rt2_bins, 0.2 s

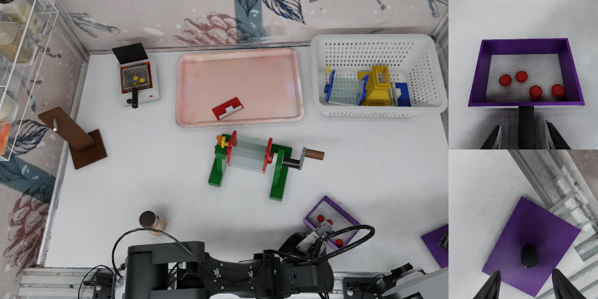R 109 -474 51, 23 -15 -96, -59 -81 -2, 54. L 112 -143 27, 54 -51 -67, -69 -72 0, 45. Camera -11 7 905, 40 8 -91, 2 -100 -8

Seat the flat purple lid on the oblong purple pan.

0 131 127 118 129 129 127 107 128 128 128 128 128 128 131
